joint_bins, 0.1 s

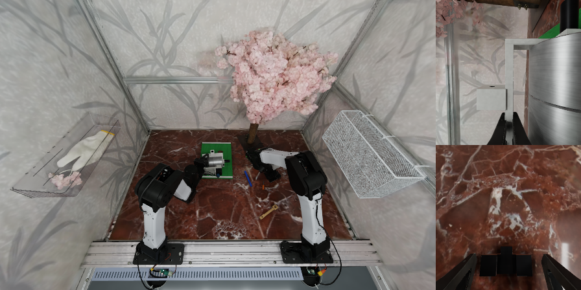R joints 23 128 84 -57 45 104, 381 -274 27, 15 -71 -69, -97 -23 2, 73. L joints -23 118 34 79 -2 87, 434 117 114, 93 -37 -7, -9 -1 -100, 8. Camera -54 58 797, 64 0 -77, -1 -100 0

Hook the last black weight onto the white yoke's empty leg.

128 128 128 128 128 128 195 128 128 128 128 128 128 0
